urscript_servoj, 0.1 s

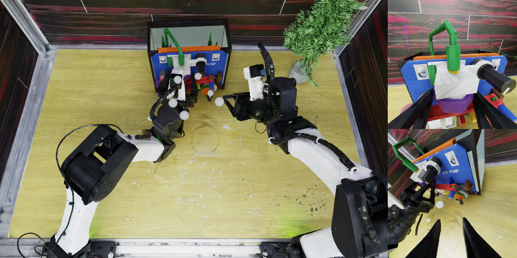R joints 14 93 55 7 -27 16, 422 -123 165, 63 61 -48, 42 -79 -45, 39. L joints -38 128 65 69 -32 4, 500 27 165, 99 -11 9, -11 -99 -1, 66. Camera 4 -5 857, 42 -1 -91, 0 -100 1
servoj([0.2371, 1.6265, 0.9617, 0.1183, -0.4654, 0.2773]) # right
rq_move(144) # right
servoj([-0.6693, 2.2362, 1.1398, 1.2031, -0.5509, 0.0666]) # left
rq_move(70) # left

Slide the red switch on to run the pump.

rq_move(142) # right
servoj([-0.6643, 2.2413, 1.1460, 1.2032, -0.5301, 0.0615]) # left
rq_move(67) # left
